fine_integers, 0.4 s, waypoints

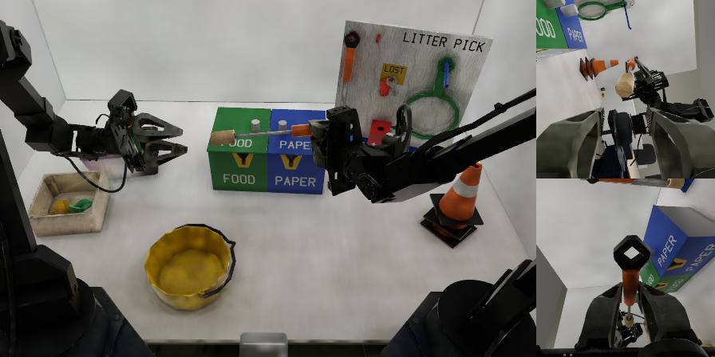R 336 -84 240, 91 37 -22, -19 -10 -98, 20. L 329 164 220, -1 -100 0, -22 0 98, 43. Camera -257 -6 697, 72 1 -70, 1 -100 0
33578,-8387,23982,-15639,10332,-8529,2000,32893,16380,22008,15640,-1772,1650,4255

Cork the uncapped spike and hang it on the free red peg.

36175,-12522,27035,-16933,10003,-9572,0,33054,16789,21881,15642,-1575,1718,4356
